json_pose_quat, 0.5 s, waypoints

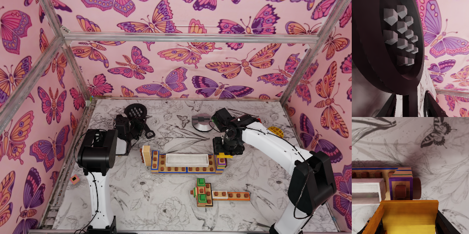R 322 -144 123, 19 -3 -98, 0 -100 3, 65. L 542 231 45, 86 -39 -34, 20 -36 91, 41. Camera -116 71 879, 64 -1 -77, 0 -100 1
{"right": {"position": [0.322, -0.144, 0.123], "rotation": [0.015, 0.995, 0.002, 0.094], "gripper": 0.065}, "left": {"position": [0.542, 0.231, 0.045], "rotation": [0.439, 0.738, 0.356, 0.368], "gripper": 0.041}}

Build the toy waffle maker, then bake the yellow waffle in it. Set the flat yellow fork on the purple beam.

{"right": {"position": [0.301, -0.154, 0.090], "rotation": [0.043, 0.998, 0.010, 0.037], "gripper": 0.051}, "left": {"gripper": 0.042}}
